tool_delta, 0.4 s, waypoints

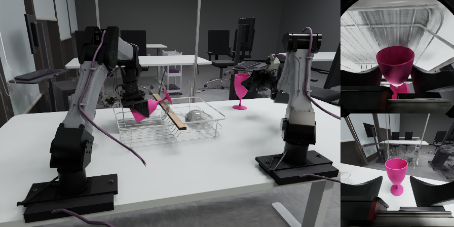R 386 254 1146, -47 -17 87, 88 1 47, 86. L -109 346 967, 12 99 3, -26 0 97, 76. Camera 401, 0 34 94, 100 0 0

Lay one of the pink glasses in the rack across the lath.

R500500500500500500501 L500501500500500500511
